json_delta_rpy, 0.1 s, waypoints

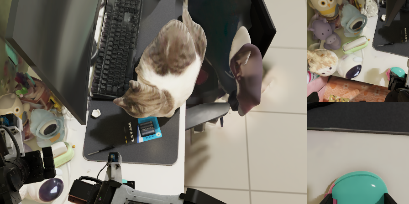R 245 97 42, 42 -9 -90, -15 -99 3, 60. L 275 278 307, 48 -1 -88, 2 -100 2, 95. Camera -2 30 1101, 43 -7 -90, -15 -99 0

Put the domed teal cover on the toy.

{"right": {"position": {"x": -2.3, "y": 1.1, "z": 1.1}, "rotation": {"roll": 0.9, "pitch": 0.5, "yaw": -0.5}, "grip": 0.52}, "left": {"position": {"x": 0.0, "y": 0.0, "z": 0.1}}}
